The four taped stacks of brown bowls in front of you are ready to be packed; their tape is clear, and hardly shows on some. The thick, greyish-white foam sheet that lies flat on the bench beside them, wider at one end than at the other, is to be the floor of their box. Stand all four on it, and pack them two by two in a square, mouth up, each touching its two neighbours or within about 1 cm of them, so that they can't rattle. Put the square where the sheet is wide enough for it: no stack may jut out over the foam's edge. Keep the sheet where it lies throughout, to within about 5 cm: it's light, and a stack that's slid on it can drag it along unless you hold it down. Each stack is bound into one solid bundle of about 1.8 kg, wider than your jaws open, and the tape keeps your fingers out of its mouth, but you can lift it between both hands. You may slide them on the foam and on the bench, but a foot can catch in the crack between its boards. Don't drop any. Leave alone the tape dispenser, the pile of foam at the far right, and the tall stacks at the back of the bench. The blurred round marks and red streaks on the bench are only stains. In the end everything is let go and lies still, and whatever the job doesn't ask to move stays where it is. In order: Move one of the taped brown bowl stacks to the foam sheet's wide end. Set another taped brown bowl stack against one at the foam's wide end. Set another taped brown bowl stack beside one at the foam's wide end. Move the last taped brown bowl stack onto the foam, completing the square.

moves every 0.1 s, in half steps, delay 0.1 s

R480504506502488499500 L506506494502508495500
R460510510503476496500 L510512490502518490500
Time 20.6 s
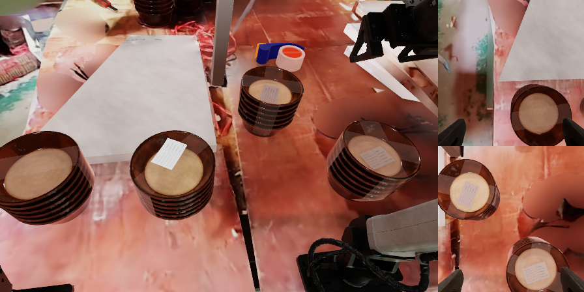C551 R581564357494589546599501512094 L405561332493587548599501513094

R426522515503458496500 L512526476502524483500
R398528518504444495500 L513530466506530477500
R382532518507434496500 L516536458507532476500
R372532519509430500500 L519534456510534476500
R368534521510428502500 L524538456512534476500
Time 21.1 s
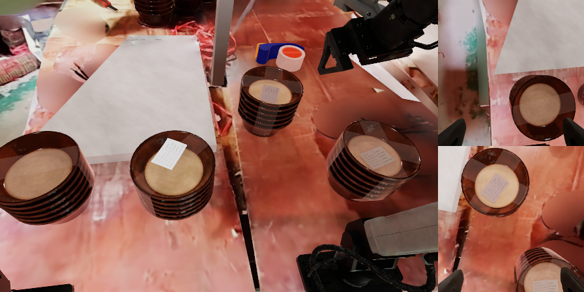C551 R568569358485590542593499536094 L402569327504589546599492507094

R364534521511426503500 L524540456511532474500
R361536520510426506500 L526544455511530474500
R359534516512426510500 L527544456511528474500
R356532516513426511500 L527544458514528475500
R354530512515426515500 L527542458514526475500
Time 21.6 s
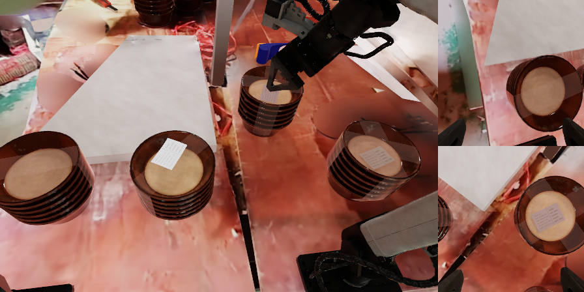C551 R539579360466589531563497577094 L399582317522586546597478495094

R352528511516426517500 L527544461515524474500
R351528509516426521500 L526546464514522472500
R350528508517428523500 L528548467513520468500
R349522506517428527500 L529548469514518467500
R346516505520428533500 L531544470513518466500
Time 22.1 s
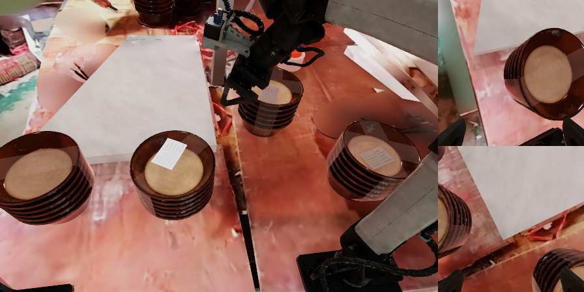C551 R513589361450585516524496597094 L398594309535582546594467486094

R344506506522428536500 L532540471515516465500
R343500507524430541500 L536538474517514464500
R344498504525430546500 L539536475516514462500
R346502496521430548500 L541532478518512461500
R350506492520430550500 L541530483518510461500
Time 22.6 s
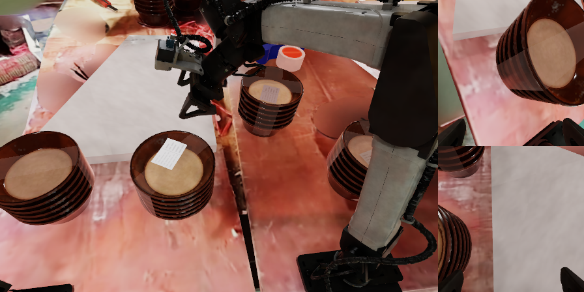C551 R489598362436577500489490599094 L399606303549574545587455479094

R355510483519430553500 L544528488519508458500
R361514473520430555500 L543526491519508458500
R367518460519432556500 L541524496519506458500
R373522452515432558500 L543522500519504460500
R384528440512432557500 L548520504517502459500
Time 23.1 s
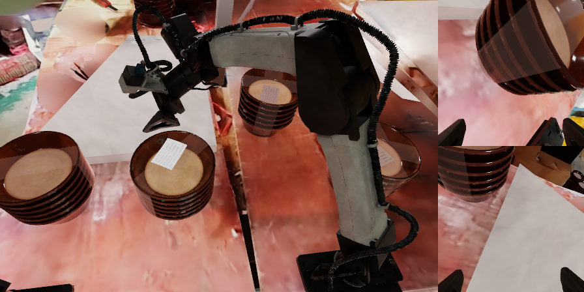C551 R462610359423558476454473585094 L406618298569557544571437470094

R393532430511434558500 L549518508516500458500
R414534424507442551500 L547510511512498459500
R429530422503448544500 L545504512509496461500
R448520437500460534500 L540494511504496466500
R460512451498470526500 L537486510503498467500
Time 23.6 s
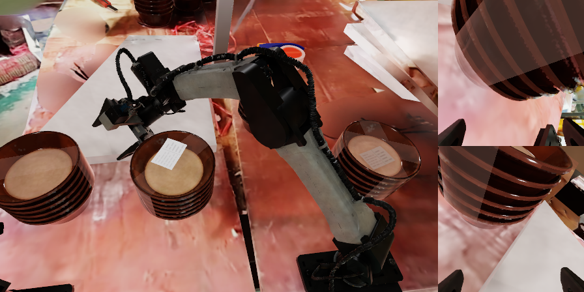C551 R445623347423541452437457564094 L413626298580541545557426465094

R476500468496480518500 L528478510502496474500
R485492481496486514500 L523472508502496478500
R491486487495488512500 L517470507503494480500
R492488489495490512500 L517470507501494481500
R493492488493492508500 L517470507501496481500
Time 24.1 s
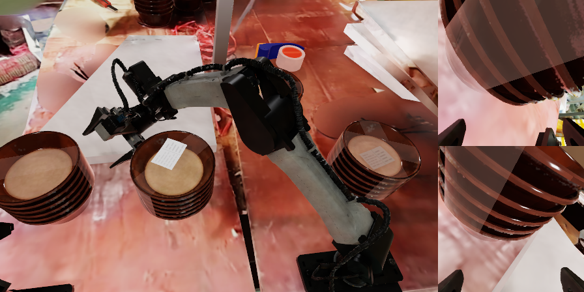C551 R442625343424537447435452559094 L415628298582537544554424464094

R496496488494492506500 L517468507500496479500
R497498490494494506500 L514470506501496481500
R498498492495496503500 L514472501499496480500
R500498491 L513474500498498483500
R499500494 L510478497497500486500
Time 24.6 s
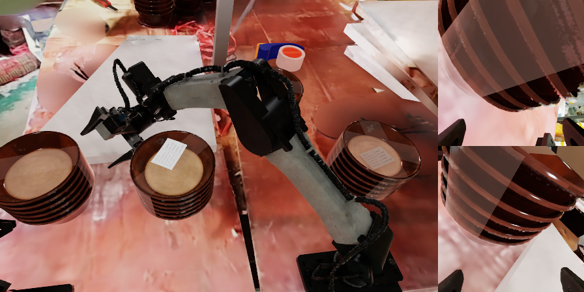C551 R441624343424533444436451558094 L416626300582533546552422464094

L505484497497500490500
L504490498497500495500
L501496497
R501504502
R503504501
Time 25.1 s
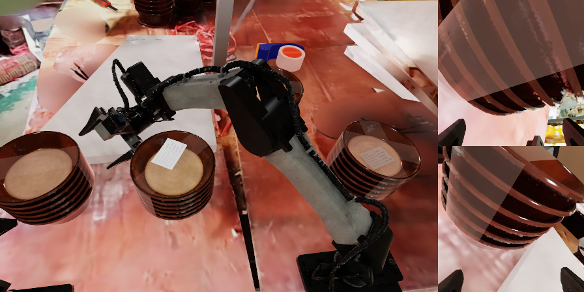C551 R441623342424532443435450558094 L417624299584529546547419465094

R503504501
R503504501
R503504501
R503504501
R503504501 L503502510
R503504501 L506502520
R503504501 L505504531501494502500
L501504540502488504500
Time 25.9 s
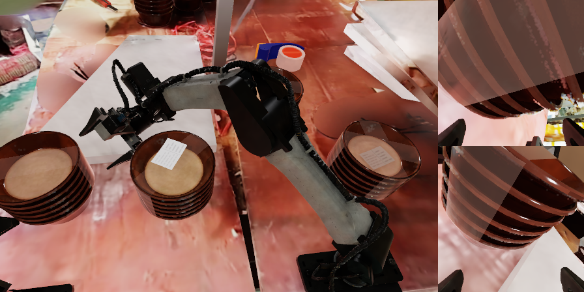C551 R441624342424532443435451558094 L418623300585528545546419464094

L495506541508482507500
L486506542514480513500
L485504549527474522500
L482504560537468528500
L486504559545468533500
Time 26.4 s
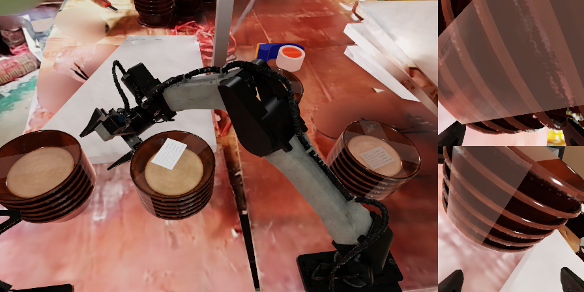C551 R441624342424532443435451559094 L420623304583528548547419465094

L489504556546472535500
L491504546541478530500
L493502538536484526500
L491500530529488521500
L493498524523490517500
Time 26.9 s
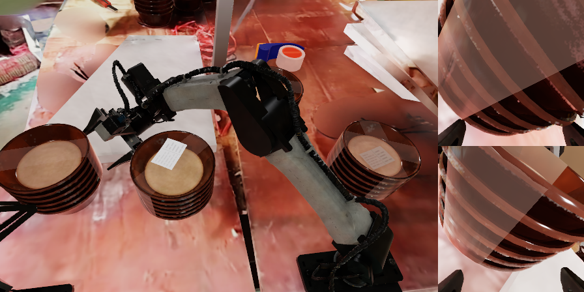C551 R441624342424532443435451559094 L422625309574528561560431459094

L492496520519494515500
L493496517516496514500
L494500501508502511500
L496506484501508511500
L492504477501506511500
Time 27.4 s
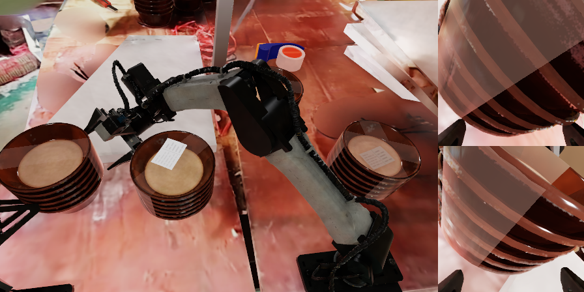C551 R441624342424533443435451559094 L422625310573528562562434457094

L488500473500506509500
L488500482502506508500
L492500489502506508500
L493502495502506508500
L492504498502504508500
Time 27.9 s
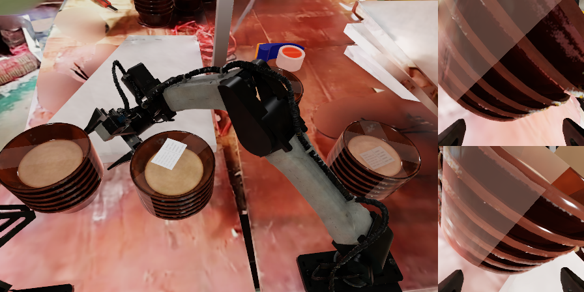C551 R441624342424533443435451559094 L422624306573530561562435457094

L490504498504502507500
L488504499504502507500
L489504501503502505500
L494504501
hold
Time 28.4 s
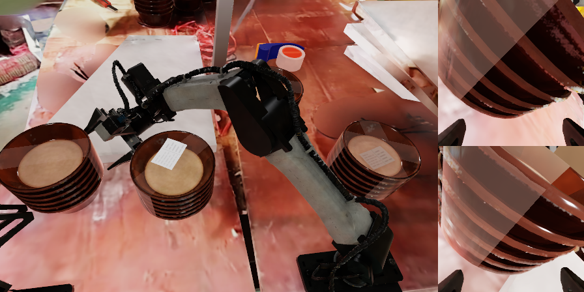C551 R441624342424533443435451559094 L421625306573531560563437455094

hold
hold
hold
hold
hold
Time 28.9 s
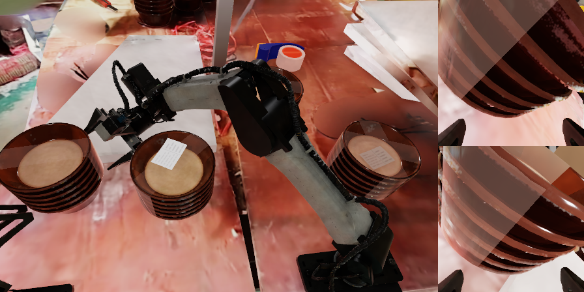C551 R441624342424533443435451559094 L421625306574531560563437455094

hold
R493506495 L502502512
R486514487497504499500 L503504523501502502500
R483516484 L502504529
R482516483496504497500 L495506532505498504500
R470492461497496504500 L493504533505492502500
R466488437497488506500 L496498534506490499500
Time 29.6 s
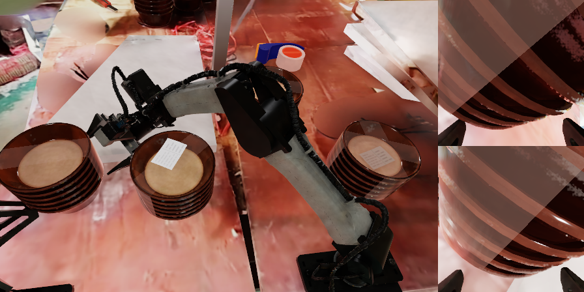C551 R440627340424533444435453560094 L423625308577531556560436452094

R464462408494478514500 L498488530508486494500
R464436378492466523500 L503472530510482485500
R467394350492452536500 L507454530510476476500
R469352319494438548500 L511436533510470468500
R476314315495434555500 L511412533509466461500
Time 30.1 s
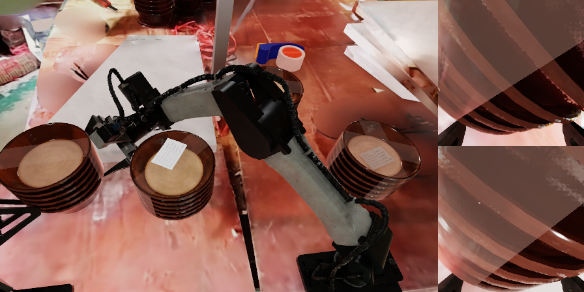C551 R438627339423531445437452561094 L423626309577531556560435453094

R484276313498430560500 L509390534508462455500
R486262312497430558500 L505370536508462455500
R487252314496430556500 L505356536509464457500
R486250321495432555500 L505354543509466457500
R484248325493434556500 L500356550510466459500
